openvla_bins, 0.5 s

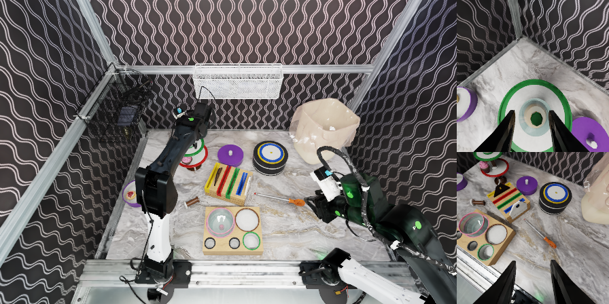R 266 141 639, -35 -4 93, 86 -40 31, 44. L -187 -74 893, -45 1 89, 76 -52 39, 43. Camera 870, -1 -63 -77

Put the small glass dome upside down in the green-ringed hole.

128 128 128 128 128 128 124 128 129 128 127 129 129 119
